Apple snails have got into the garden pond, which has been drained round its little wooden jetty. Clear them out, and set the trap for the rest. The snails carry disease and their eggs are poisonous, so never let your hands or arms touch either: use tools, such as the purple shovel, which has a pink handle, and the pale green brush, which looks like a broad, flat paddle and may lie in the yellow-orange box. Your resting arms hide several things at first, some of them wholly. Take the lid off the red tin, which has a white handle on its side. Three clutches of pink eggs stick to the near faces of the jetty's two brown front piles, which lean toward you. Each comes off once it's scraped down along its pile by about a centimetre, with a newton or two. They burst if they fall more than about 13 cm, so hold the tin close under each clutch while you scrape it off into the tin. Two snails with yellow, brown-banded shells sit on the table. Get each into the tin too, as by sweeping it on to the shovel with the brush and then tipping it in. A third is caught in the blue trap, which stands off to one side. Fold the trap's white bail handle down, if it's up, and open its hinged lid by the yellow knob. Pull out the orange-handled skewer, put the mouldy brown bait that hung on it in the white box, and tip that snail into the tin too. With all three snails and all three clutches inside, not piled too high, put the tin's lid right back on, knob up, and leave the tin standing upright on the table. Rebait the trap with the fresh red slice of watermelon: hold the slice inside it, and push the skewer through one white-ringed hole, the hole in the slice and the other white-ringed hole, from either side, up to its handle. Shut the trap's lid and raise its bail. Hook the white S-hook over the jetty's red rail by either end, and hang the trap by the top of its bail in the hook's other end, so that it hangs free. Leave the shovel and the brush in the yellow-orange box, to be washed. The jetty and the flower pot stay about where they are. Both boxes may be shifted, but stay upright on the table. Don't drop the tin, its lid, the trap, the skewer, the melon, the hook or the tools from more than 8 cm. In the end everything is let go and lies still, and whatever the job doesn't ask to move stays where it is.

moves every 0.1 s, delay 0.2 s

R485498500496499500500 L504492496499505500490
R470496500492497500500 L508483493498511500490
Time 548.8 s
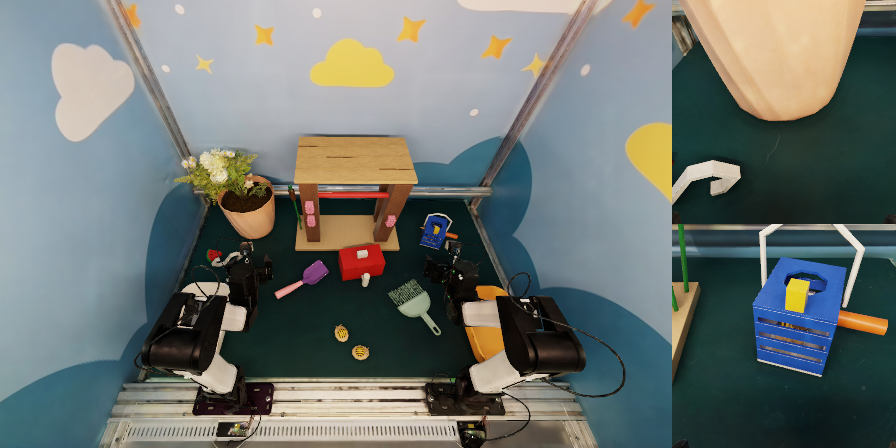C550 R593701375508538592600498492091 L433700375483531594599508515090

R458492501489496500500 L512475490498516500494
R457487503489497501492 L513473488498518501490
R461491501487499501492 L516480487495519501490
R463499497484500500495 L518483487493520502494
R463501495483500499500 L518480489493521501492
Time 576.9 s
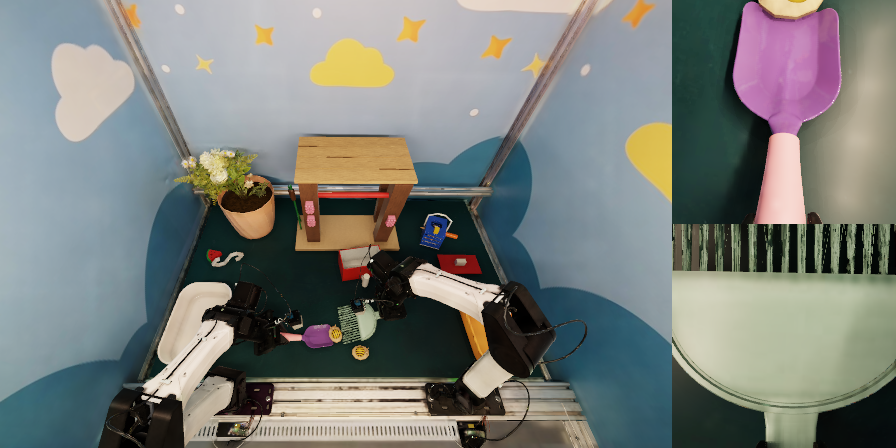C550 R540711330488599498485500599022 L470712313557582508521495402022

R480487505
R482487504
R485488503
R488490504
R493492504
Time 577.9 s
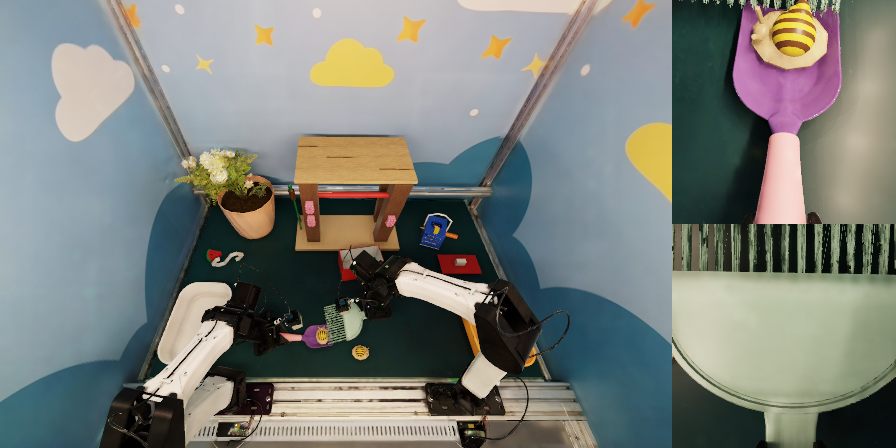C550 R532707329487599499486499599022 L469713313559580508523493403022

R539480504 L500499500503504488490
R534483502 L501498499503503488490
R538484500501502499490 L506484501504504488490
R540485498500506499490 L509470503505503488490
R539487496500507499490 L510465504504502488490
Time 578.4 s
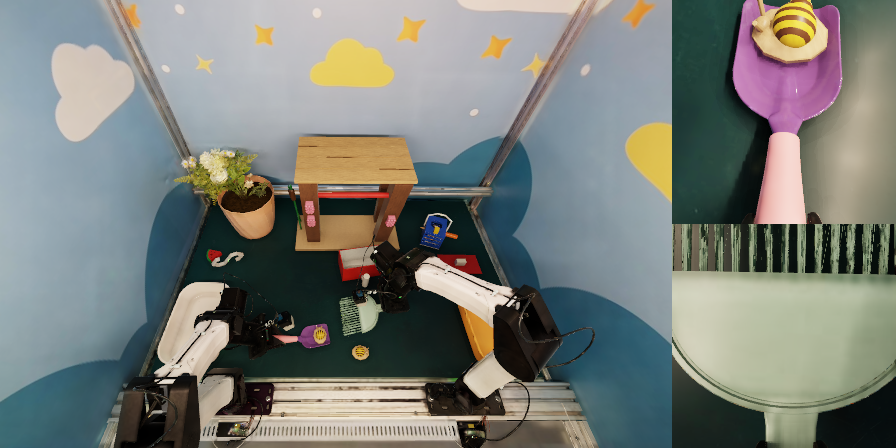C550 R545703333487599501490498599022 L466716313565575510524492403022

R541486497501510500490 L519461516504497488490
R541487496501512500490 L527462525502493489490
R537489495500512500490 L530465526500492490490
R538489495500513499490 L531464534500488490490
R539489495500514499490 L531464539500485491490
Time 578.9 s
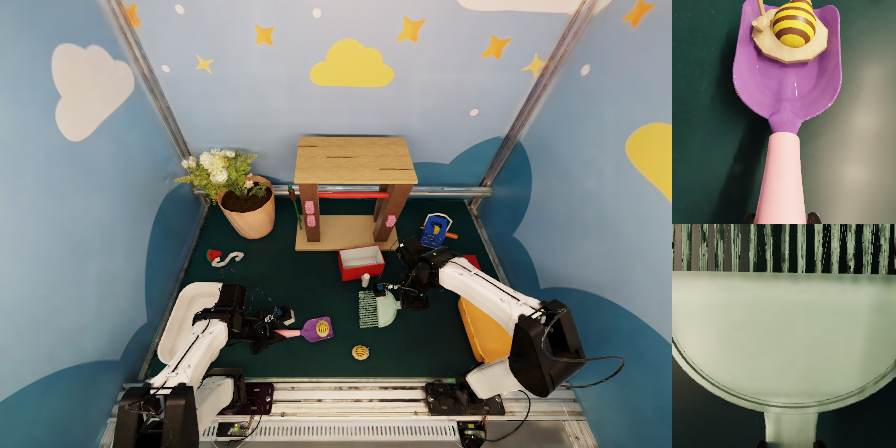C550 R560700333488599503507498600022 L471709316569571512526491404022

R537490494500513499490 L528467539500485493490
R539489494501514500490 L528467541500484494490
R539489494500515499490 L528466544501483494490
R536490494500513499490 L526467542502484494490
R537490494500513499490 L529466543503484494490
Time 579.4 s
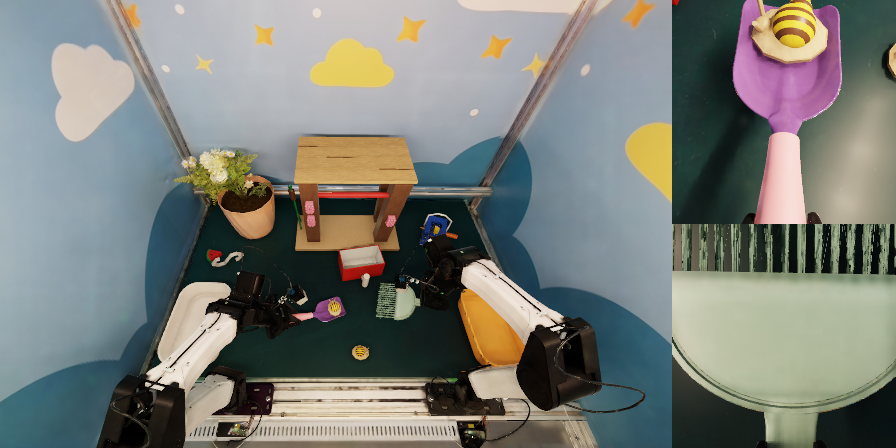C550 R574697333489599505528498596022 L479703327569570520541486410022

R538490493500514499490 L530466544503484495490
R536490493501513499490 L530467541504486495490
R537489493501513499490 L531468542506485495490
R538489493501513499490 L533470543507484496490
R535489494500512499490 L533472540507485496490
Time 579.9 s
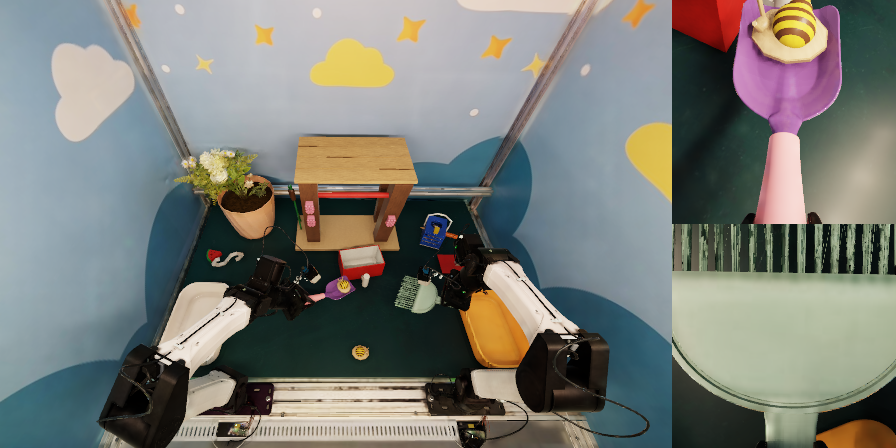C550 R588696333490599507548498588022 L488698339564571529555484418022

R522489496501507499490 L535473542508485497490
R510489499 L535473541509485497490
R503490500 L535474539510486497490
R503490500 L525476531509489496490
R503490501 L521476528509490496490
